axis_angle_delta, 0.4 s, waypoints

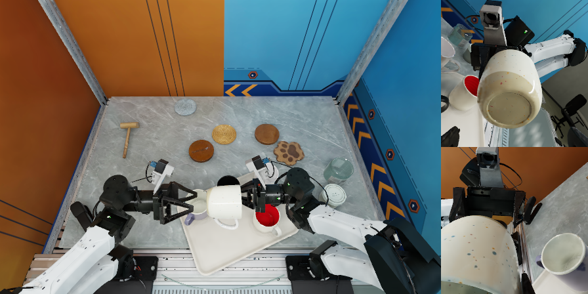R 171 -32 195, 0 100 -4, 73 -3 -68, 9. L 140 84 231, 0 -100 -1, -68 0 73, 93. Camera -90 1 847, 55 0 -84, 0 -100 0

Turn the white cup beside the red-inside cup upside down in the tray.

right position: 0.2 0.1 1.0; rotation: 0.44 -0.89 -0.08 2.8; gripper: 0.0
left position: -0.1 0.0 0.4; rotation: -0.78 -0.61 0.14 0.6
